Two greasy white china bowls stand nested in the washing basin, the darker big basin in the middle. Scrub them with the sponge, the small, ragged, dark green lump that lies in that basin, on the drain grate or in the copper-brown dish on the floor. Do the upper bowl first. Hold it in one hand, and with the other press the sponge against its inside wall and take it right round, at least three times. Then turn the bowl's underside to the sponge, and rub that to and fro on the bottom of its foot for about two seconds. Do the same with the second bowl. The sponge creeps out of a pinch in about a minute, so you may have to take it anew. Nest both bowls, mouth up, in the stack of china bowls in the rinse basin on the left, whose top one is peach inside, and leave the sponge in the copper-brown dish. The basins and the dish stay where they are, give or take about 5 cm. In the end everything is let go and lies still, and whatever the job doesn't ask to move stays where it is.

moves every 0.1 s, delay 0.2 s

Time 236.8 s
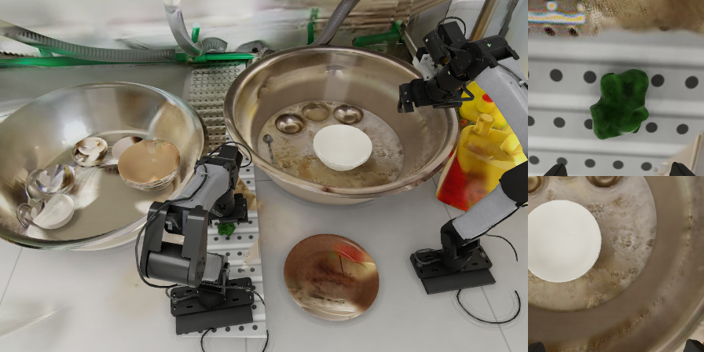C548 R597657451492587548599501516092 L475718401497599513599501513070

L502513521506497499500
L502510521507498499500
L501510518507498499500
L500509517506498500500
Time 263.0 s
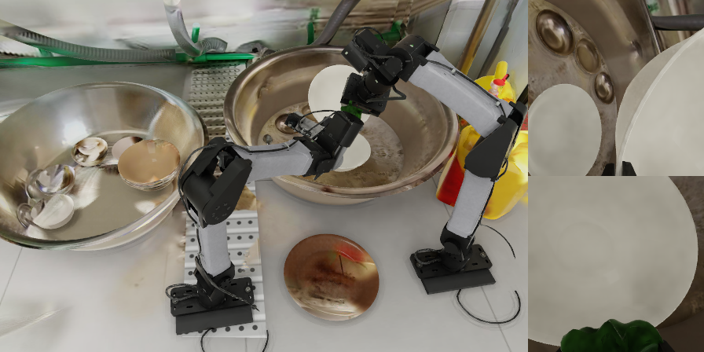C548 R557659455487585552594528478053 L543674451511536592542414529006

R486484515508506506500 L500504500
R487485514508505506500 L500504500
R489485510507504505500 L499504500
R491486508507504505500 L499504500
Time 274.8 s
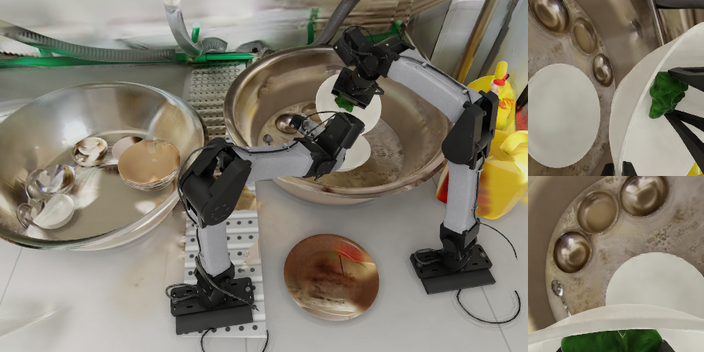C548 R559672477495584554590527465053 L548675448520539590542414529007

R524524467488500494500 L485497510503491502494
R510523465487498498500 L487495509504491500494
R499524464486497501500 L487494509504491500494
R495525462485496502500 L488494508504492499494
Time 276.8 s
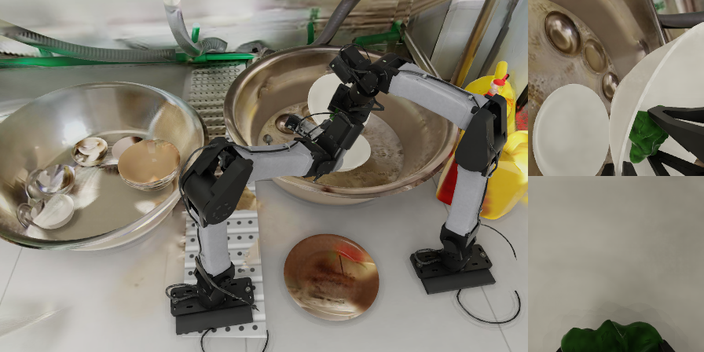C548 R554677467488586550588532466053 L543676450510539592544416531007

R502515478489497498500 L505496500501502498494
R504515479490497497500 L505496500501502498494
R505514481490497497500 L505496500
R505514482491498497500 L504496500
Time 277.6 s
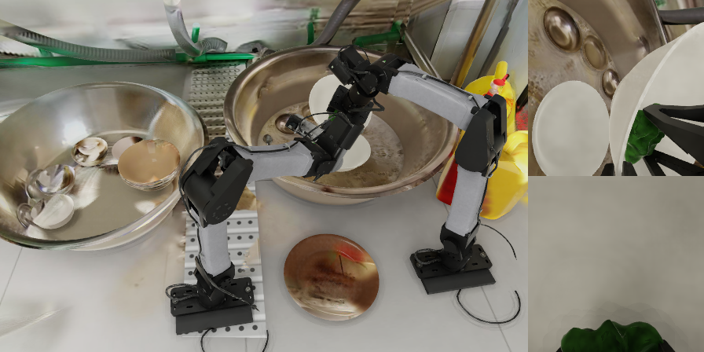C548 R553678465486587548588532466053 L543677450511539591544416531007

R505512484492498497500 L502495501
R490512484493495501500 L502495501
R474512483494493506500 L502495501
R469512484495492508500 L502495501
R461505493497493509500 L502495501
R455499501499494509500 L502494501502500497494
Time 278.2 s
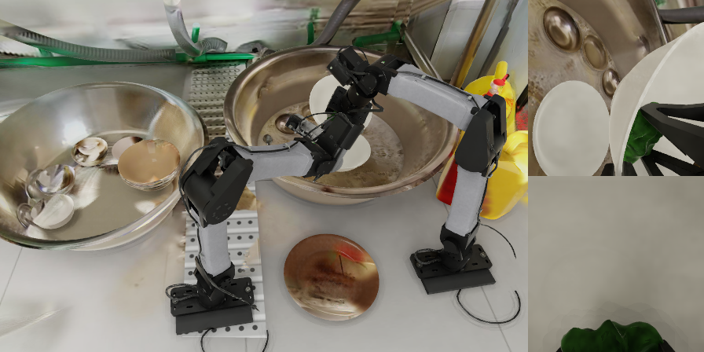C548 R551678464485587547589533467053 L543677450511540591545416531007

R451494507501494510500 L503493502502500497494
R461489518504496509500 L504495501502501497494
R471483527507499508500 L508496499501503496494
R476480530508500507500 L512499497500505496494
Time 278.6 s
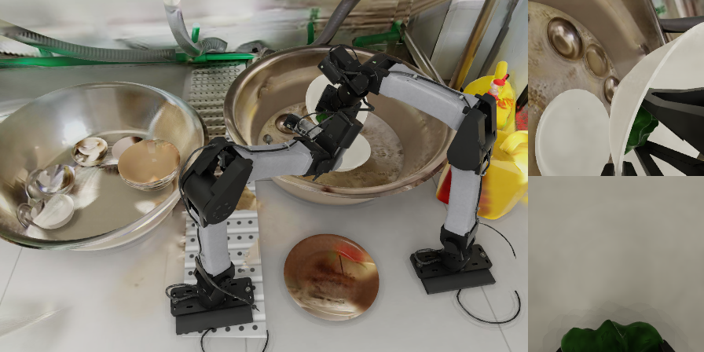C548 R543676466480585548588537471053 L541676451507538592545416531007

R491480536510502503500 L513501496499506497494
R504479542512504500500 L512503495498506498494
R512480544512505498500 L512506494497507500494
R522484543512506496500 L511510493496507501494
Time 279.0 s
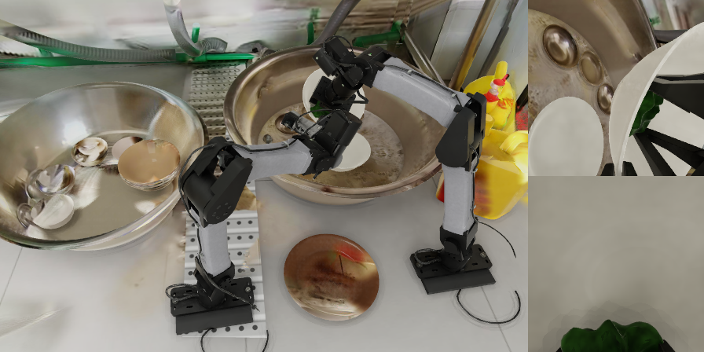C548 R540672469479584550587539471053 L540673452505535594541414530007

R534488541510507493500 L508513492496506503494
R539490538509507492500 L505514492496505504494
R546492530508507490500 L500513494497502505494
R552495525507508487500 L496512495498500506494
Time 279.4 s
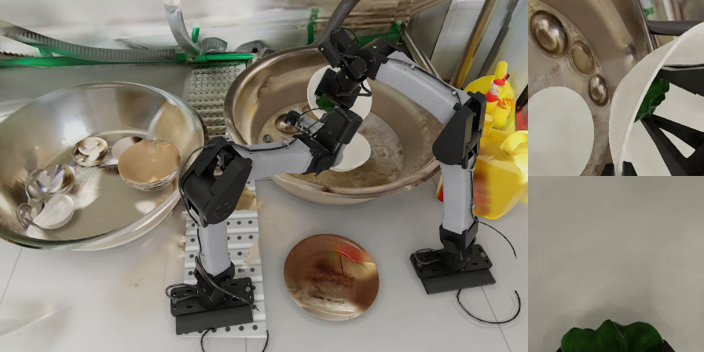C548 R545670474483584552588537470053 L544672452512535593538412528007

R559497522506509485500 L492510496499498506494
R548491508505508488500 L489509498499496507494
R535486495504506491500 L484509501500493507494
R526483490504505493500 L480508504501492507494
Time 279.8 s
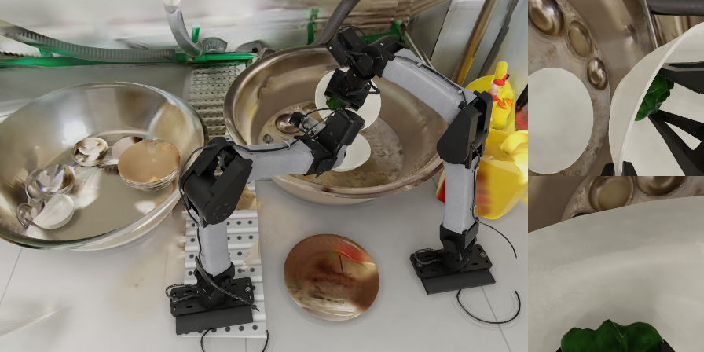C548 R552671474488586550590531468053 L548673450519537591539412528007

R520470486504502499500 L476507502501493505494
R517457485506501504500 L476507498501496502494
R511444483507498510500 L480506492500501499494
R507446489509499511500 L485506495
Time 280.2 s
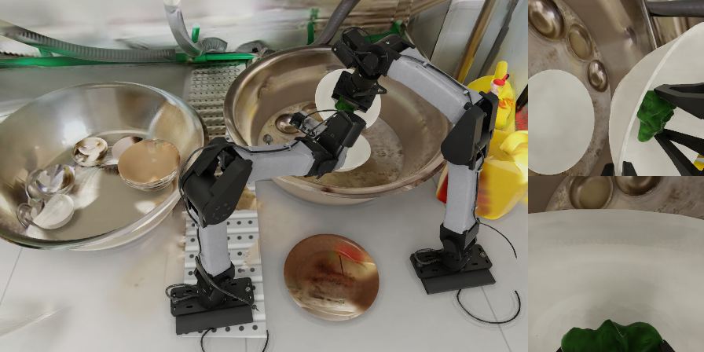C548 R558671471493588547591525466053 L547673449517536592540412527007

R505442489509497513500 L488505494499503497494
R505443488508496514500 L490507493499505496494
R503439486508495516500 L489510490498507495494
R505448490508496513500 L492511493498507497494
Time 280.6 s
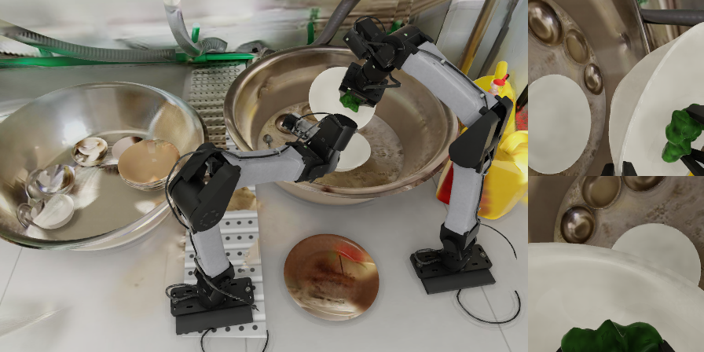C548 R558660466484587547589533469053 L543671447519532593536410524007

R506445489508496515500 L493508492499508496494
R507444489508495516500 L494507489499509494494
R506440488508494518500 L493506486499511493494
R507436487509492520500 L492502483501512491494
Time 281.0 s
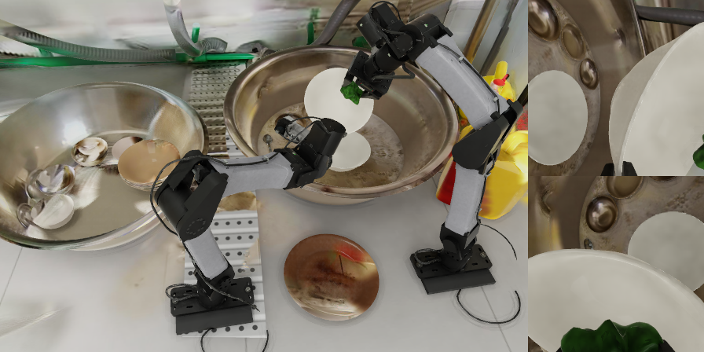C548 R556650461471584546586544473053 L540670443525529592532408520007

R510434487509491522500 L493499481502514489494
R510443489509492518500 L497500483502513491494
R509443487509490520500 L499495480503515489494
R507442485508488522500 L499492476504517487494
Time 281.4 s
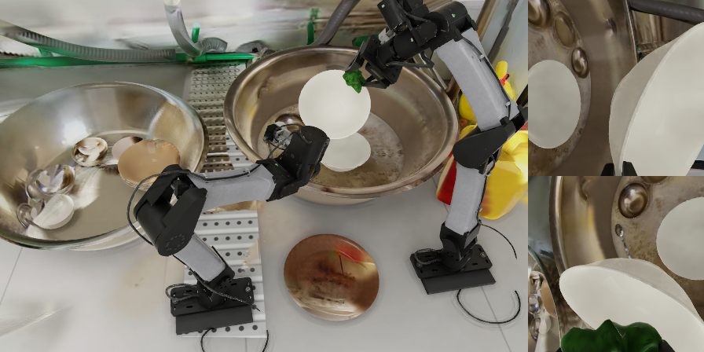C548 R556636457454577544578559479053 L535668437535523591525404515007

R508441483507486525500 L497488470505519484494
R507440481507485526500 L498483468507520483494
R503449477505483525500 L501477466508521481494
R502451473505481525500 L503474465508522480494
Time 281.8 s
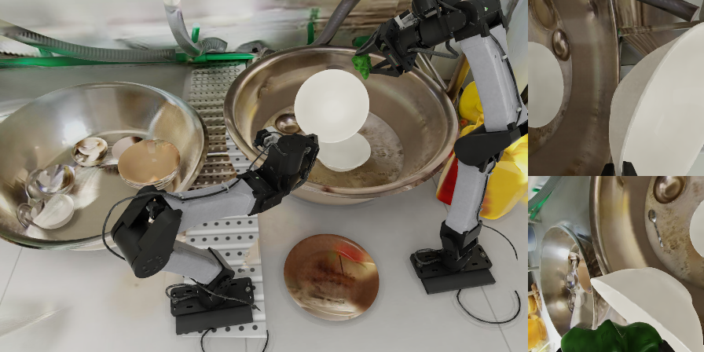C548 R558624452436566539566574485053 L532664430547512587513401507007

R501454469504480525500 L505472465508522480494
R501454466505480526500 L505470465508523480494
R500458474509485521500 L507481474505519486494
R499460472510485521500 L508481474505519487494
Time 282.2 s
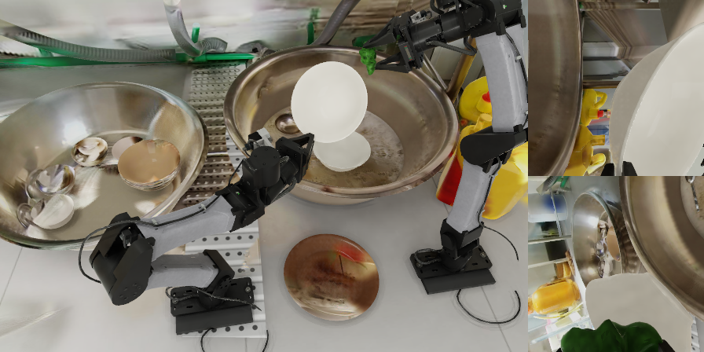C548 R558617445419554523551584485053 L529653420560492580493400495007

R499460470509485522500 L508481472506520486494
R501466477509488518500 L508488476504518489494
R500465471508488519500 L508482472506519488494
R499466465507486520500 L508477469507519487494
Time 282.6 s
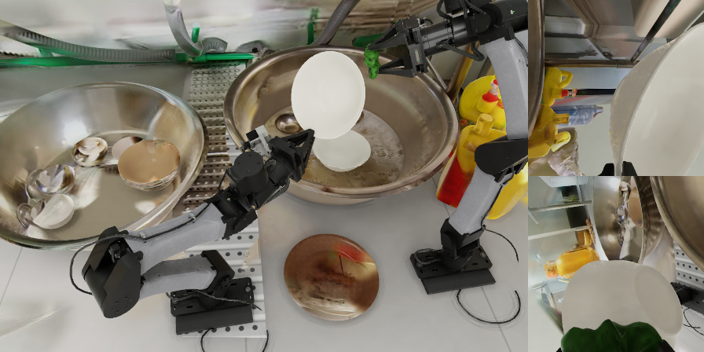C548 R558613436409541507540590485053 L528644413566476571476403489007

R501471470507489518500 L509483473506518490494
R500469465507488518500 L509481472506518490494
R499470464508487517500 L512484472506519491494
R497474462507487516500 L513486473506519492494
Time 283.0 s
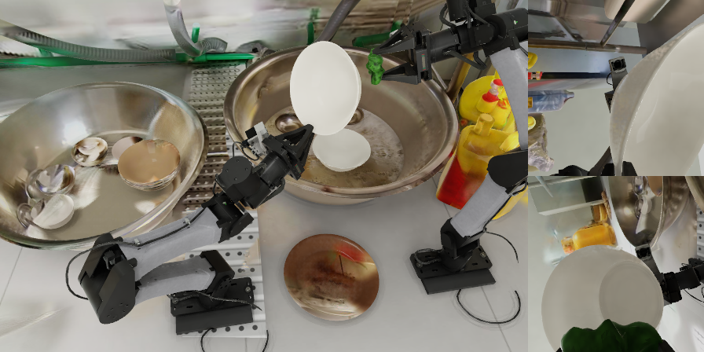C548 R557610427405530495530594483053 L527635407567460563461409484007

R498475467507488515500 L514488475506517493494
R499476472508491513500 L515492479505515496494
R500476478509493512500 L517498483503514498494
R501479482509494511500 L518503488502512501494
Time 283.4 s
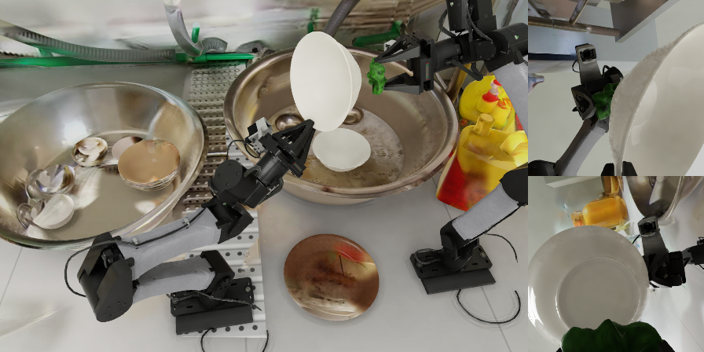C548 R555609417404520482524595481053 L526626401566447553448417482007

R502481485509495510500 L519506491501511503494
R503481486509496509500 L520507492501511504494
R503481486509497509500 L520506491501511504494
R503482486509497509500 L520506491501511504494
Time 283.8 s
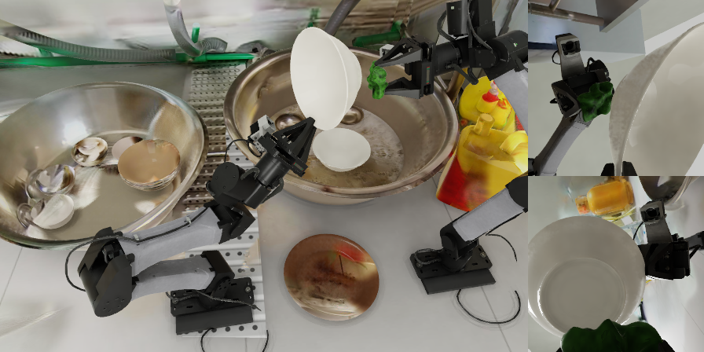C548 R554608412404516475521596480053 L526622398565441548442421481007

R503482486509497509500 L519504490501511504494
R504482489510498509500 L519506492501510504494
R504483493510499508500 L519507494501509505494
R505483495510500508500 L519508495501509506494
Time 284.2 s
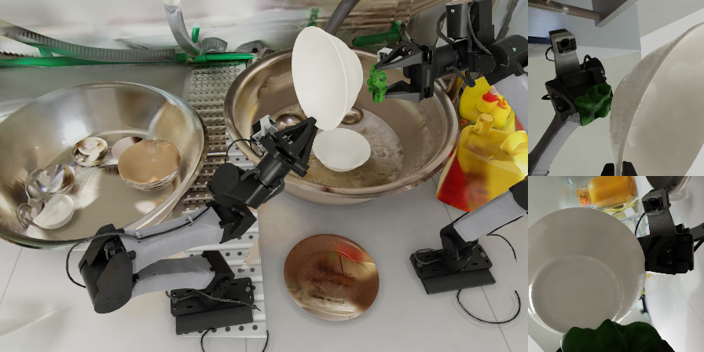C548 R554607409405514472520596479053 L526621396564439546439423482007

R505484495511500507500 L519510496500509507494
R505484495511500507500 L518510496500508507494
R505484495511500507500 L518510497500508507494
R505485496510500507500 L516509497500507506494
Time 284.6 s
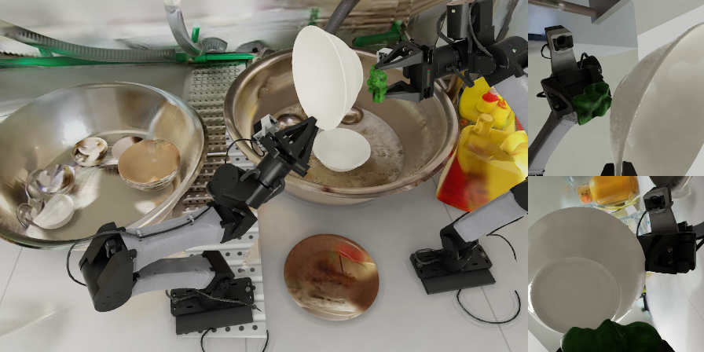C548 R554607408405513471519596479053 L527620396564438544438424482007

R504487497509500506500 L512506497500506505494
R502492499507501504500 L507503496501504503494
R500497502504501502500 L504501498500502502494
R499500504
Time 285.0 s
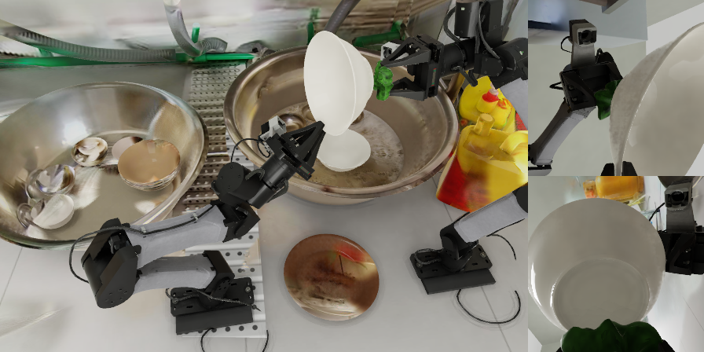C548 R555603406405510471514598486053 L531623395569440540440421486007

R499501504 L501501502
R499502502 L500502502
R499502502 L500502502
R499502502 L500501502
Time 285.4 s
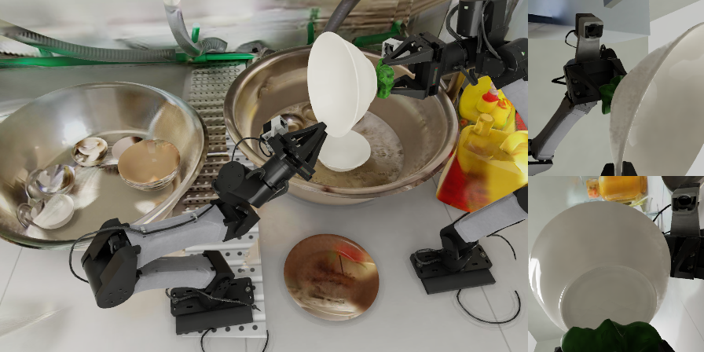C548 R555602406405509471512599489053 L531623394571441539441420487007

R499502502 L499500502
R499502502
R499502502
R499502502
R499502502
R499502502
R499502502
R499502502
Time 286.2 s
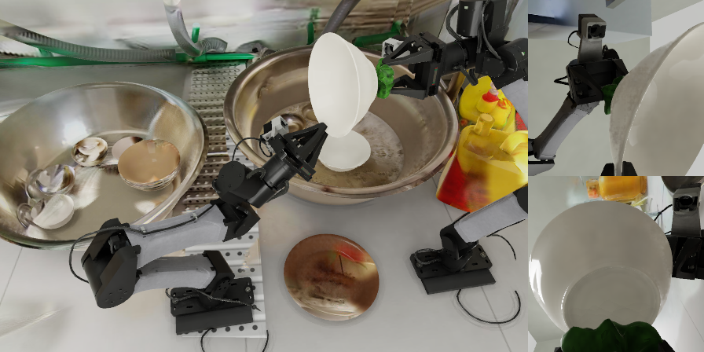C548 R555603406405509471512599489053 L532623394571442539442420487007

R500501501
R500501501
R491504499
R481507497
R475508494
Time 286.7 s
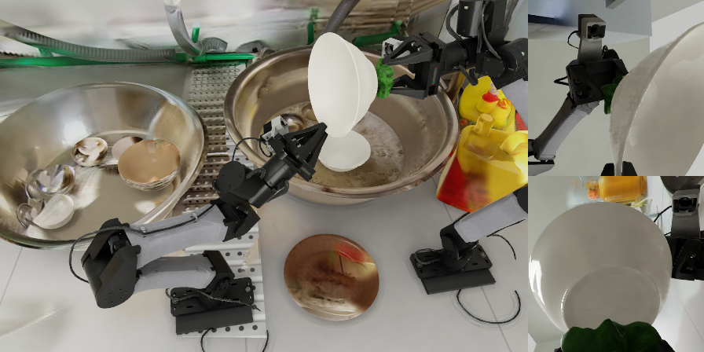C548 R555603407404509472513599489053 L532623394571442539442420487007

R474504491
R479502492501502502500
R482505492501502502500
R484492494 L504505501500501503494
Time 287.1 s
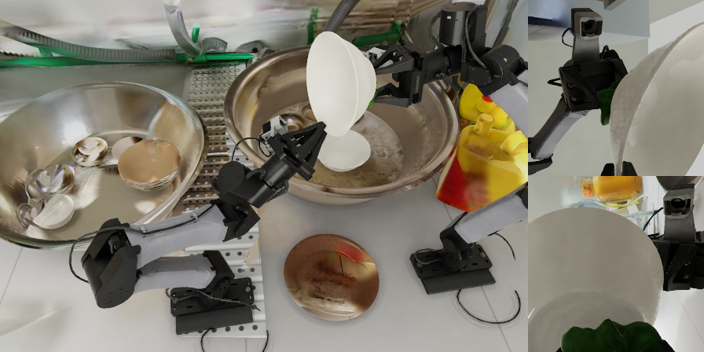C548 R547607405405511471515598489053 L531622395570440540440421486007

R484477497 L507508502499501504494
R486473499497500499500 L508510502498501505494
R491471499 L510515504497501507494
R495476500497501499500 L513520504496502509495
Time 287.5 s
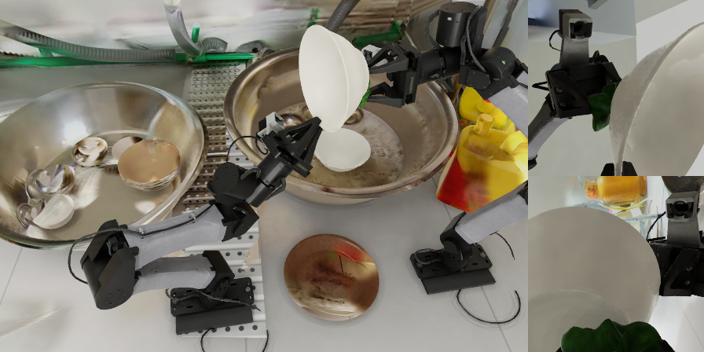C548 R543603403405509471512599491053 L528618393566435538436425483007

R498475499 L513520504497502508495
R498478497 L510517503498502507495
R502502496497499498500 L509515502498501506495
R505524497497499498500 L507514503498501505495
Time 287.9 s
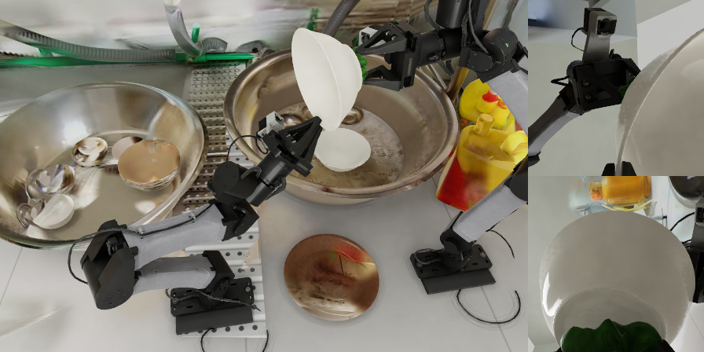C548 R542595404404509473512599491053 L529618393567436539437424484006

R505529497497499498500 L506512503498500504495
R503529496497498498500 L503505501
R497528496497496498500
R495532496496496497500 L498497501
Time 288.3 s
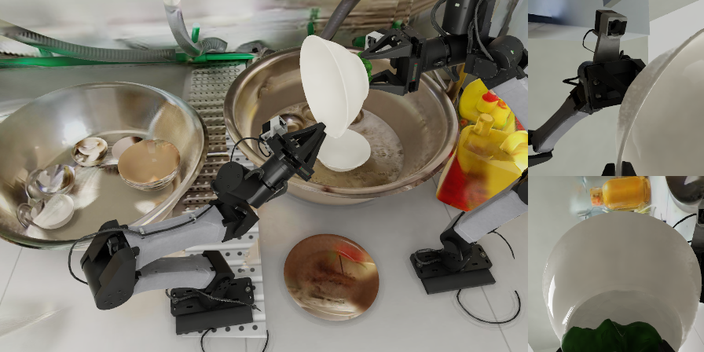C548 R544599404403508476511599491053 L531623394571441538441420487006

R494533496495495496500 L498497502
R490512496495495495500 L497496501
R486492497494495495500 L497496501
R487483496495495495500 L497496501
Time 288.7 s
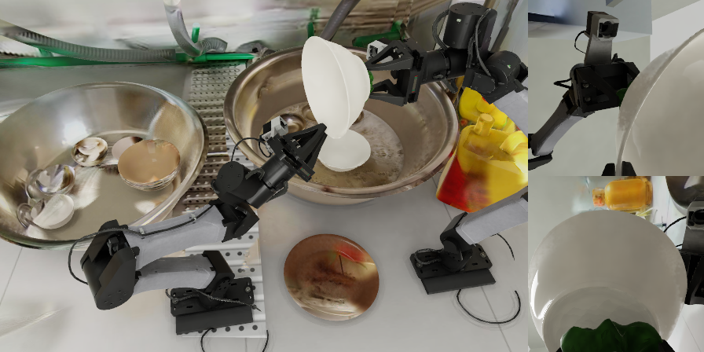C548 R546603404403506477508599493053 L531623394572442539442420487006

R489479496496496497500 L499498501
R493479497497497498500 L503502501
R496477495 L505504500
R496476495 L506505500499501503495
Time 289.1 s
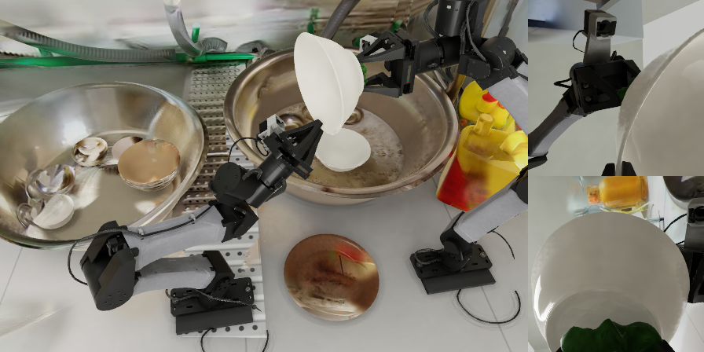C548 R542599405404510474513599489053 L529621394568439540439422485006

R501500494 L506505500499501503495
R505522494 L505504502
R505527494 L504503501
R502529493497497499500
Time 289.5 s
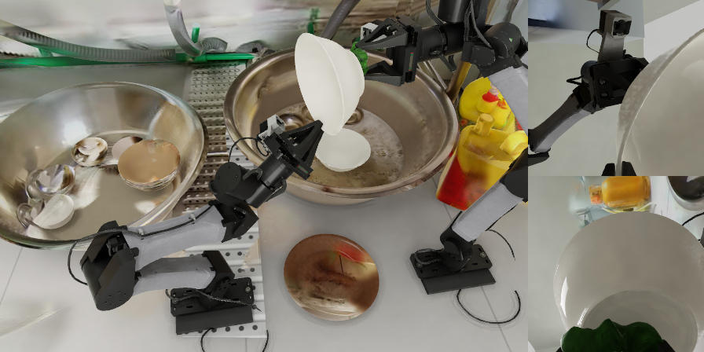C548 R542595405404509475512599490053 L530622394569440540440421486006

R496529495497496498500 L498496501
R494532495496495497500 L497495502501498497495
R494533496495495496500 L496495501501498497495
R489513497494495495500 L496494501501498497495
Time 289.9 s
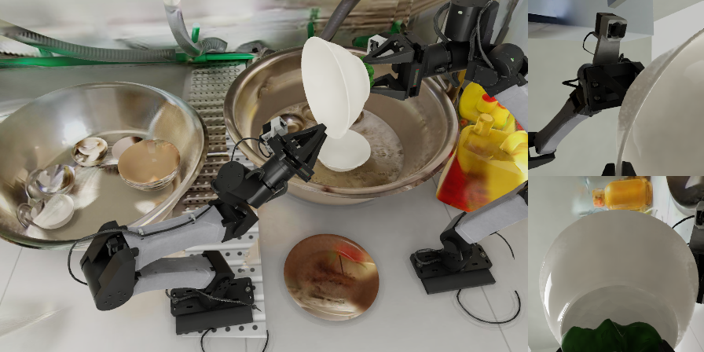C548 R545601404403507477509599493053 L531624394572443539443419487006

R485494497493495494500 L496494501501498497495
R486484496494495495500 L496494501501498497495
R491481497496496497500 L497496501
R497483499497497498500
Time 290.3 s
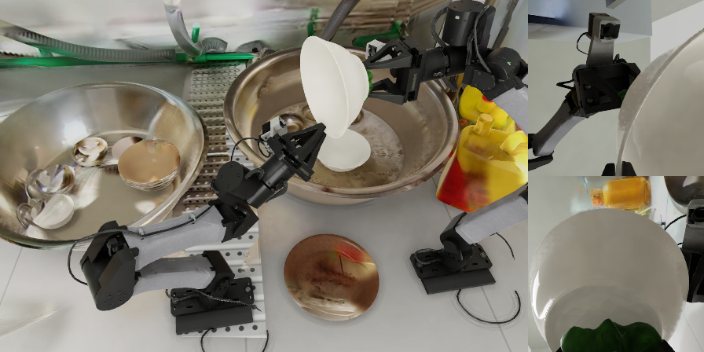C548 R544602404403508476510599492053 L530623394570441539441420486006

R514485503498498499500 L497502497
R528488508 L491502495
R530493506499497500500 L490502494
R527502506500497498500 L480503506498497502495
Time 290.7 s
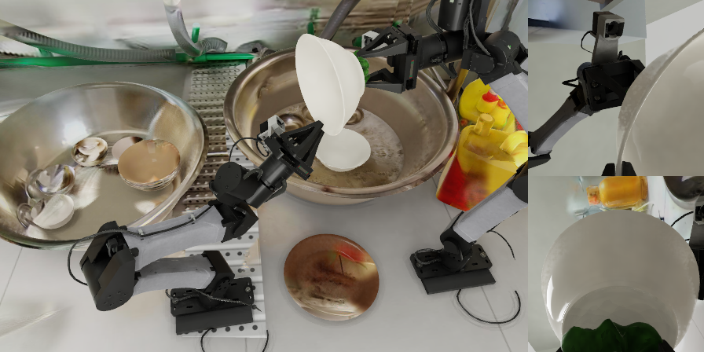C548 R544598406404510475513598488053 L530623394571442540442420487006

R524510507501498497500 L467496516498492500495
R521515510501500496500 L461489519499490497495
R519520515501502494500 L463487518500490497495
R518521516501503493500 L467487516501492499495
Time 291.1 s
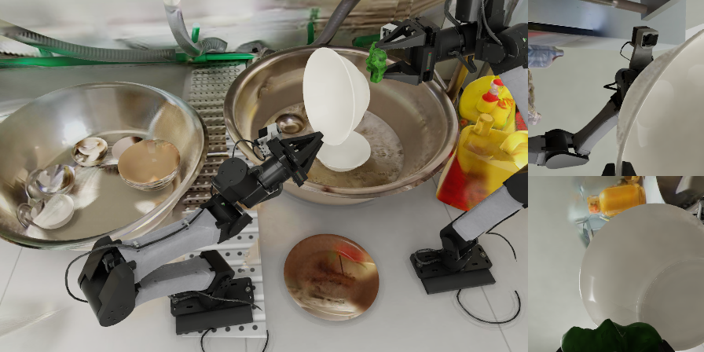C548 R552598412403512480514598489053 L530634401578460548457410494006

R517519515501504494500 L469482512502493498495
R517521515501504494500 L467478512504492498495
R518521516501505493500 L467471510507492498495
R517522518501505493500 L467464509510492498495
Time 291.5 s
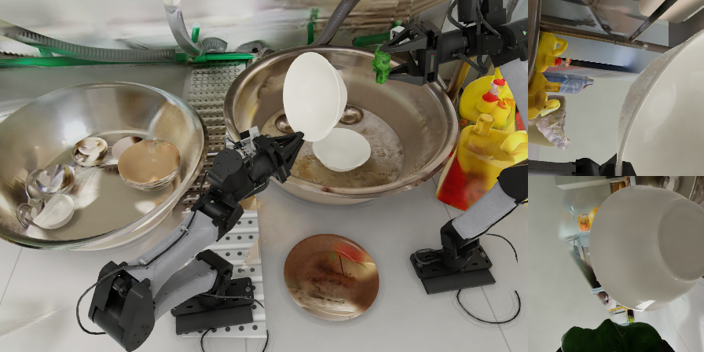C548 R558605420403519488521597490053 L522646412576479561470405504006

R515523520501506492500 L467460510512492499495
R515523520502507491500 L468460511513493501495
R515523520503508491500 L469462512513493503495
R515523522502509490500 L468464512513493506495
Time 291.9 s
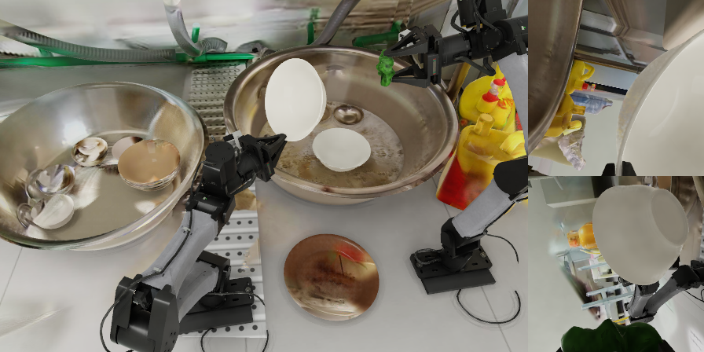C548 R562612428404527497527596490053 L512654420572494570477404515006

R515525523502509490500 L467464511514493508495
R514527524500509490500 L466465512515494511495
R510522517499506492500 L477461507518496509495
R509520516499507492500 L477462506518497510495
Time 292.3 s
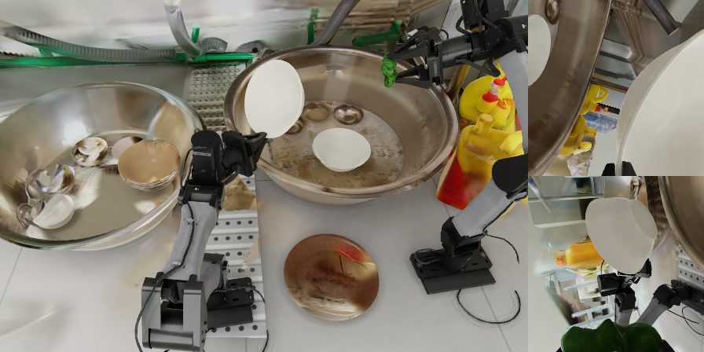C548 R567617435407535508534594492053 L501659427565507575482405525006

R510519517500508492500 L473464507517497512495
R512521520500509491500 L464464511516495515495
R510515517502508493500 L470463510517495514495
R509512516504508493500 L472467508515497515495
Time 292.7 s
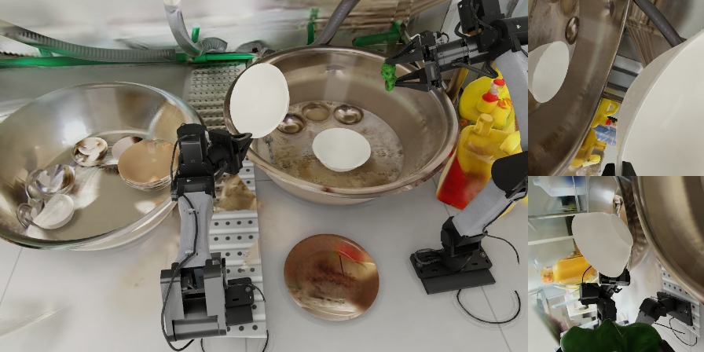C548 R570624440411543515542590488053 L491663430561517578487406531006

R509512517504509492500 L471472509514498516495
R511511518505510491500 L463475513512496517495
R509505513505508493500 L471474511513496516495
R508505512504509493500 L471475510512497517495
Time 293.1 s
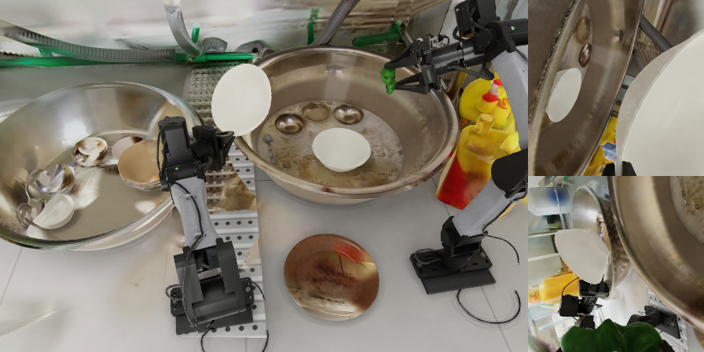C548 R572630445417551523549586485053 L480665433554526580492407536006

R508506512504509493500 L468476510510498518495
R509507514504511492500 L458477514508496519495
R507504510504509494500 L467476512510497518495
R506501508505509494500 L468480510508499518495
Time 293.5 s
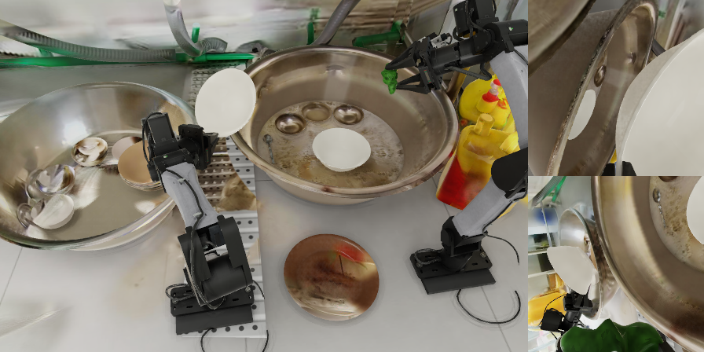C548 R575634450424558531555582483053 L470668436547536581497409542006

R506500507505510494500 L464482510506499518495
R507500507506511493500 L454483513504498519495
R506498506505509495500 L463482511506499518495
R506497506505510494500 L464485508504500518495
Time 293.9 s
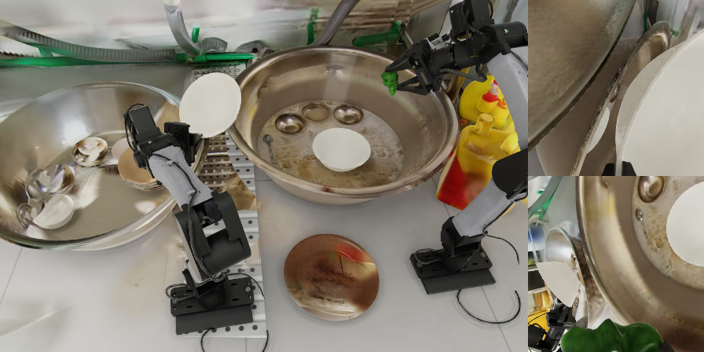C548 R577637454432563539561577480053 L459671437541546579502413549006

R506497507505510494500 L462488507502502518495
R506498507505511493500 L454489509500501518495
R506497506505510495500 L461489509502501517495
R507497506505510494500 L463492505501503516495
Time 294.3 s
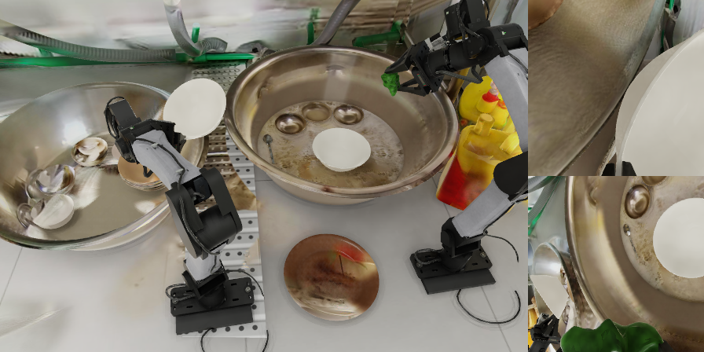C548 R578639456441567545565573478053 L448673438535556575508418557006

R508496506505511493500 L462495504499505516495
R508495506506512493500 L455497504498506516495
R507494505505510495500 L462495504500505515495
R508493506506511495500 L465498501498506514495
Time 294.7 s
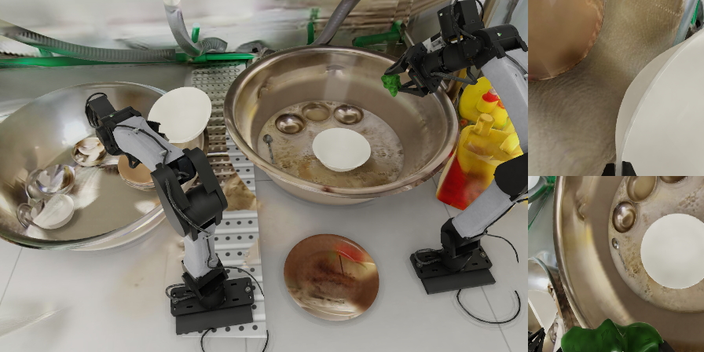C548 R579641457450571550569567474053 L437677438531566568516426565006

R508493506506512494500 L464500500497508513495
R507493506506512493500 L459502501496508513495
R507493506505510495500 L464502500497507512495
R507493506505510496500 L470502498498506510495
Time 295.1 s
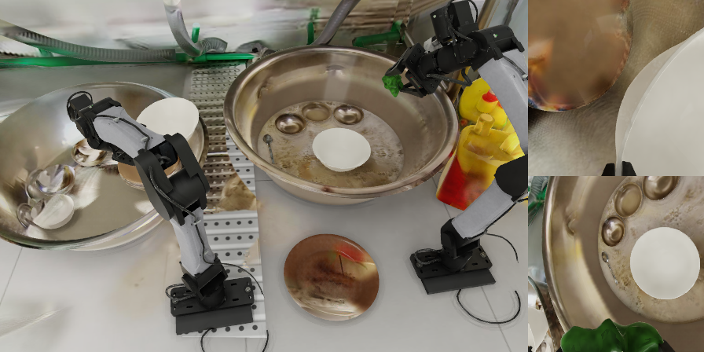C548 R580642458460573556573562471053 L426681438528575560524434571006

R507493506505509496500 L475499498499506509495
R504493505504508497500 L476497500500506508495
R504493505504508497500 L477497501501505507495
R504493505504507498500 L480496501501504506495
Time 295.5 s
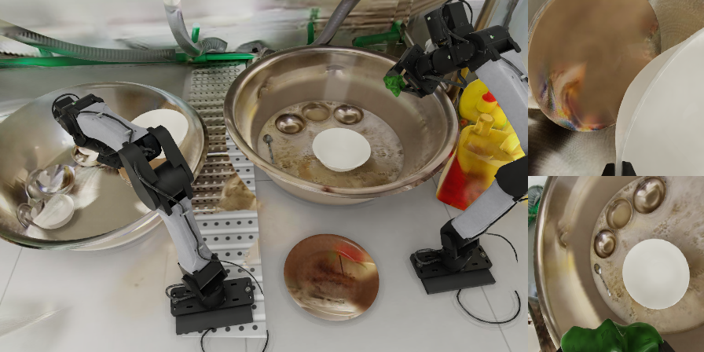C548 R582642459468573560574559468053 L417686436527581552532442575006

R503493505503506498500 L484495502502503506495
R503493505503506499500 L486494502502503505495
R502494504503505499500 L486494502503502505495
R501494504502505499500 L485494503503502505495
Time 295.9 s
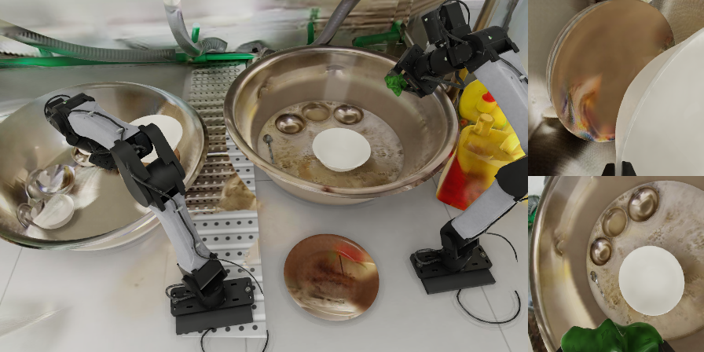C548 R583642460473573563575557466053 L412688435526584547536446576006

R501494504502505499500 L485495502503502505495
R501495503502504500500 L487494503503501505495
R502498501 L489492503504501504495
L492491504504500503495
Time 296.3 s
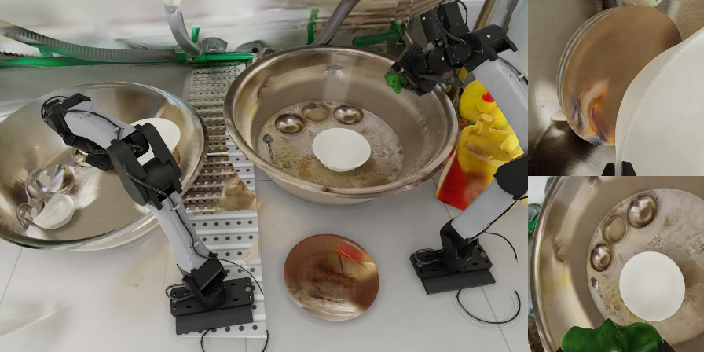C548 R583641461476572565574557465053 L410689435526585545539448576006

L492490504504500503495
L492490504505500503495
L493490504505500503495
L494491504504500503495
